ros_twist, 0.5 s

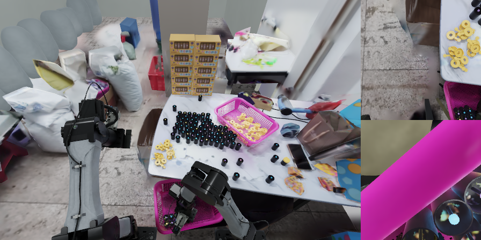R 104 7 -144, -25 11 -96, 45 89 -2, 27. L 276 276 318, 50 1 -87, 0 -100 0, 92. Camera -96 19 846, 68 2 -74, 3 -100 0

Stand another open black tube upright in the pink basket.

right_twist: {linear: {x: 0.002, y: -0.002, z: -0.001}, angular: {x: -0.01, y: -0.01, z: -0.01}}
right_gripper: {position: 0.019}
left_twist: {linear: {x: 0.000, y: 0.000, z: 0.000}, angular: {x: 0.00, y: 0.00, z: 0.00}}
left_gripper: {position: 0.092}
